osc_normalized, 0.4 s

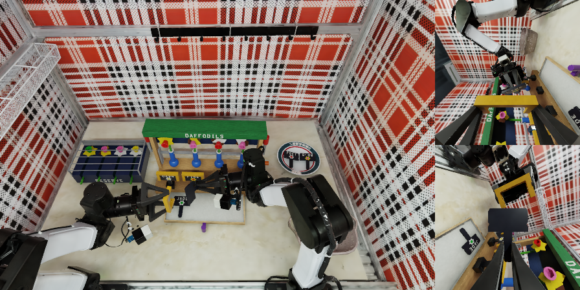R 287 -16 173, -7 99 -11, 40 13 91, 13. L 221 82 205, 15 -99 -1, -2 0 -100, 77. Camera -130 -72 877, 64 1 -77, 0 -100 -1

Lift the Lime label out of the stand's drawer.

[-0.024, -0.029, 0.038, 0.120, -0.319, 0.061, 1.00, -0.005, -0.004, -0.003, 0.003, 0.008, -0.005, 0.22]
